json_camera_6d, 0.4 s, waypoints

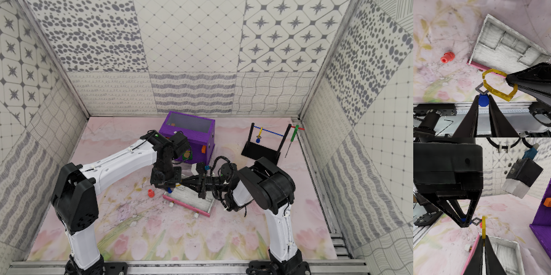R -87 172 854, -100 -3 8, 8 -72 69, 4. L -135 185 820, 2 69 72, 100 -4 0, 17. Camera 884, 1 -63 -78
{"right": {"position": [-0.087, 0.172, 0.854], "rotation": [-0.033, -0.697, -0.716, 0.080, -0.716, 0.693], "gripper": 0.004}, "left": {"position": [-0.135, 0.185, 0.820], "rotation": [-0.030, -0.724, 0.689, 0.999, -0.039, 0.002], "gripper": 0.017}}

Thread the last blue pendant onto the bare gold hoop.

{"right": {"position": [-0.087, 0.176, 0.848], "rotation": [-0.032, -0.689, -0.724, 0.041, -0.725, 0.688], "gripper": 0.000}, "left": {"position": [-0.135, 0.183, 0.821], "rotation": [-0.032, -0.736, 0.677, 0.999, -0.044, -0.001], "gripper": 0.013}}
